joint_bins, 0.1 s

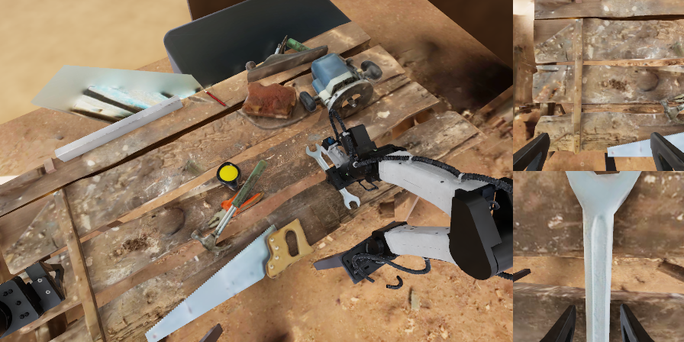R joints -10 78 33 -31 -5 -9, 240 -337 16, 25 4 -97, 0 -100 -4, 41. L joints 12 77 99 -83 6 11, 281 351 319, 50 -1 -86, -1 -100 0, 94. Camera 103 23 784, 33 -19 -92, -50 -87 0

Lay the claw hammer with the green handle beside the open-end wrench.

128 126 128 124 128 128 114 128 128 128 128 128 128 255
